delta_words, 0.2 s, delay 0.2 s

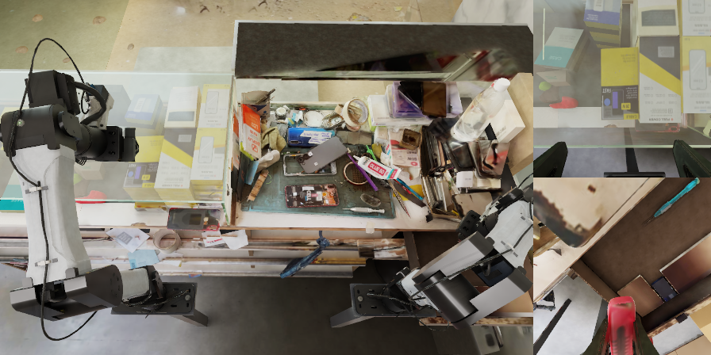R 510 788 241, 7 100 6, 75 -2 -66, 21. L -327 588 388, 1 89 46, 100 -1 0, 92. Camera 887, 1 88 47, 100 -1 0

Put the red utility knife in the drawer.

R right 107 down 42 near 17 cw 29 tipleft 2 close 21 L right 0
